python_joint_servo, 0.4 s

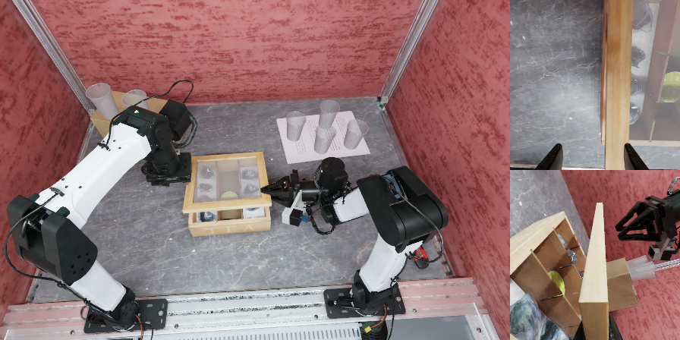R joints 15 101 27 64 -72 -80, 267 -66 132, 5 100 -5, 33 3 94, 12. L joints -27 97 92 -81 -2 -30, 288 165 175, 9 0 -100, 5 -100 0, 47. Camera -114 -22 821, 55 -2 -83, -5 -100 -1
right.servo_j([0.269, 1.765, 0.472, 1.124, -1.251, -1.400])
right.gripper.move(0.012)
left.servo_j([-0.472, 1.688, 1.608, -1.408, -0.036, -0.525])
left.gripper.move(0.047)

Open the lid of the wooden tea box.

right.servo_j([0.249, 1.619, 0.659, 0.726, -1.267, -1.197])
right.gripper.move(0.018)
left.servo_j([-0.303, 1.572, 1.535, -1.412, -0.038, -0.326])
left.gripper.move(0.048)
